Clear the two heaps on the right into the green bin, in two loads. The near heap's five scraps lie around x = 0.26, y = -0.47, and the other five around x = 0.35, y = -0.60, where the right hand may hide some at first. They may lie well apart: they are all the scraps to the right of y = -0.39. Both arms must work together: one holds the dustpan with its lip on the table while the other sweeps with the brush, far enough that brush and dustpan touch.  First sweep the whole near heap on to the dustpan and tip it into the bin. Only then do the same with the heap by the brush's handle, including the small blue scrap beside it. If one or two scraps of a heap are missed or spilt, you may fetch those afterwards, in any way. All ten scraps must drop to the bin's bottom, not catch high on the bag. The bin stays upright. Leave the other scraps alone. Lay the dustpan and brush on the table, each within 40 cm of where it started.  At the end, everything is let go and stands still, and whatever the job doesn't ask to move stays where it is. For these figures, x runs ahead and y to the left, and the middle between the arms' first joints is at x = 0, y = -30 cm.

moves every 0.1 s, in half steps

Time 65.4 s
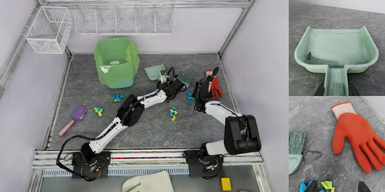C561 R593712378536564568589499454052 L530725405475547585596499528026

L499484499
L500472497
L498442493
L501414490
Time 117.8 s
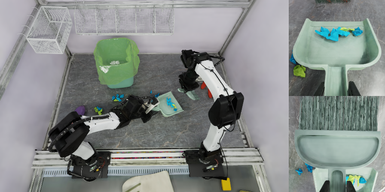C561 R559695367496600498543499410022 L519706342576554537545499411026

R503504500 L468416511514486483490
R500504500 L456428508508484488490
L461444507508484491490
R499506510503500494490 L458426510510484490490
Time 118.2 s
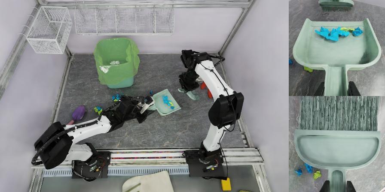C561 R559695367497600498543499410022 L513698339576551541548499412026

R498510520504500490490 L455424510508482491490
R496510518504498490490 L464438512507484493490
R490522540508496480490 L461428515508484491490
R488534560512496470490 L457422517507484493490
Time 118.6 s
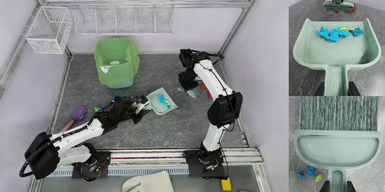C561 R559695370504600502544500410022 L506692337574552544552499414026

R489534555511496474490 L467426521508484491490
R492542564515498470490 L467402524511484488490
R498542569519498463490 L467392524512484490490
R498536564517498467490 L470402526512484490490
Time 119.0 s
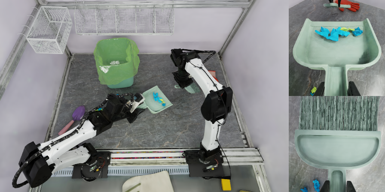C561 R557700378518598508546499411022 L500685336571553547556498417026

R495546564519496466490 L467394526514484488490
R499550562520498464490 L463394528511484488490
R502546559520498467490 L466402531510484490490
R500554558522498465490 L464390532512486490490
